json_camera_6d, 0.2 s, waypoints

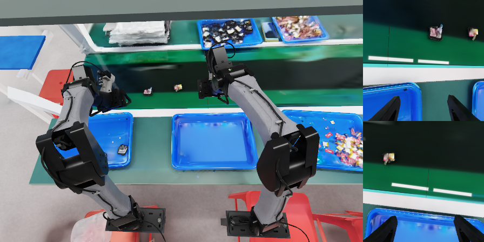R 118 -123 747, -3 -5 100, 99 -10 2, 78. L -246 -76 792, 33 1 94, 92 -21 -32, 65. Camera 772, -4 -46 -89
{"right": {"position": [0.118, -0.123, 0.747], "rotation": [-0.103, -0.993, -0.049, 0.994, -0.104, 0.024], "gripper": 0.078}, "left": {"position": [-0.246, -0.076, 0.792], "rotation": [-0.195, -0.977, 0.080, 0.922, -0.211, -0.324], "gripper": 0.065}}

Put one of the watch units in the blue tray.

{"right": {"position": [0.060, -0.173, 0.793], "rotation": [-0.077, -0.974, -0.213, 0.996, -0.082, 0.017], "gripper": 0.076}, "left": {"position": [-0.314, -0.097, 0.822], "rotation": [-0.160, -0.985, 0.067, 0.976, -0.168, -0.138], "gripper": 0.068}}
